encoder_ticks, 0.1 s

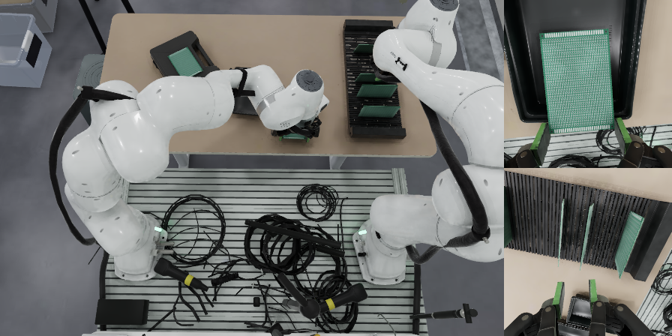R joints -1 -21 5 -139 8 127 80, 471 -363 180, 14 9 -99, -97 -17 -16, 30. L joints -48 17 -13 -114 5 130 -61, 303 -108 35, 0 0 -100, -4 -100 0, 80. Camera -215 18 1148, 35 1 -94, 2 -100 -1
2037,1811,2104,465,2138,3490,2960,30,1502,2247,1904,754,2106,3528,1356,80

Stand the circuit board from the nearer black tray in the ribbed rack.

2037,1811,2104,465,2138,3490,2960,31,1502,2244,1904,751,2107,3528,1354,70
